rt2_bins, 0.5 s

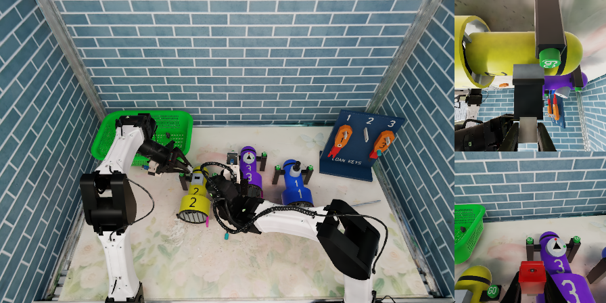R 393 25 179, 96 -8 -25, -8 -100 0, 23. L 403 176 166, -5 -74 -67, 100 -9 1, 18. Camera -106 45 886, 63 0 -78, -1 -100 0

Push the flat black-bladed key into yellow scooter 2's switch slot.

0 128 128 128 128 128 128 255 128 129 127 123 129 127 219
